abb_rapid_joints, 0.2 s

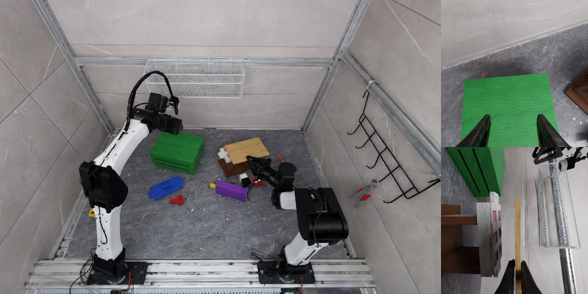R joints 1 93 28 62 -41 -91, 396 -189 172, 75 66 -4, 5 2 100, 5. L joints -17 120 123 -52 3 3, 532 134 236, 61 -24 -75, -36 -93 0, 50. Camera -138 -54 877, 65 -1 -76, -1 -100 1
T_ROB_R: MoveAbsJ [1.4,93.4,28.2,61.9,-40.8,-90.8], vmax, fine, tool0;
T_ROB_R: g_MoveTo 4.9;
T_ROB_L: MoveAbsJ [-16.9,120.4,122.8,-51.9,2.9,3.0], vmax, fine, tool0;
T_ROB_L: g_MoveTo 49.6;

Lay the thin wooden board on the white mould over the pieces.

T_ROB_R: MoveAbsJ [2.2,98.5,32.6,66.1,-43.4,-90.4], vmax, fine, tool0;
T_ROB_R: g_MoveTo 0.0;
T_ROB_L: g_MoveTo 50.2;
